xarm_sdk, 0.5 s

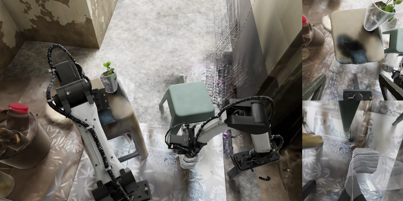R 155 -28 248, 27 -5 -96, -22 -98 -1, 2. L 274 341 642, 48 -1 -88, 0 -100 1, 94. Camera -163 238 1264, 53 -15 -84, -27 -96 0
right.set_servo_cartesian([155.0, -28.2, 248.3, -179.2, -15.9, -12.9])
right.set_gripper_position(19)
left.set_servo_cartesian([273.8, 341.2, 642.0, 179.4, -28.4, 0.4])
left.set_gripper_position(850)

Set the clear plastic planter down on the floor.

right.set_servo_cartesian([149.4, -45.3, 213.1, -180.8, -16.6, -16.6])
right.set_gripper_position(0)
left.set_servo_cartesian([273.8, 341.1, 642.1, 179.4, -28.5, 0.4])
